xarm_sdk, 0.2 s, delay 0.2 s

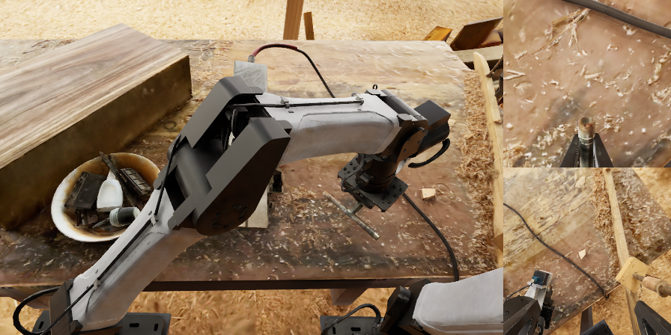R 240 -387 307, 38 -24 -89, -55 -84 0, 95. L 247 -233 50, 14 -19 -97, -76 -65 2, 14. Camera -77 1 542, 63 -1 -77, 1 -100 2
right.set_servo_cartesian([240.3, -386.6, 307.3, -179.9, -26.7, -33.3])
right.set_gripper_position(850)
left.set_servo_cartesian([247.0, -233.3, 49.6, 179.0, -13.9, -49.5])
left.set_gripper_position(123)

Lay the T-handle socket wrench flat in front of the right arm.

right.set_servo_cartesian([240.3, -386.5, 307.3, -179.9, -26.7, -33.3])
left.set_servo_cartesian([258.0, -261.9, 36.4, 179.8, -16.7, -49.5])
left.set_gripper_position(66)
